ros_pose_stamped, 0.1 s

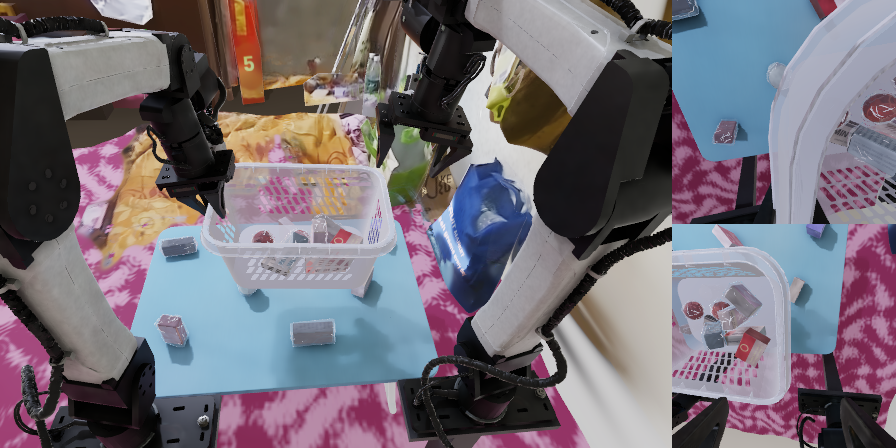R 250 -150 343, 6 17 -98, -9 -98 -18, 79. L 272 138 246, 0 -17 -99, -6 -98 17, 15. Camera -219 15 670, 72 -10 -68, -10 -99 4
right_pose: {position: {x: 0.2502, y: -0.1500, z: 0.3430}, orientation: {x: -0.995, y: 0.045, z: -0.025, w: 0.088}}
right_gripper: {position: 0.0786}
left_pose: {position: {x: 0.2721, y: 0.1380, z: 0.2459}, orientation: {x: 0.996, y: -0.031, z: 0.005, w: 0.085}}
left_gripper: {position: 0.0151}

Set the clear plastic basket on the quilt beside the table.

right_pose: {position: {x: 0.2424, y: -0.1485, z: 0.3398}, orientation: {x: -0.995, y: 0.047, z: -0.003, w: 0.089}}
right_gripper: {position: 0.0777}
left_pose: {position: {x: 0.2663, y: 0.1374, z: 0.2459}, orientation: {x: 0.995, y: -0.043, z: -0.009, w: 0.084}}
left_gripper: {position: 0.0000}
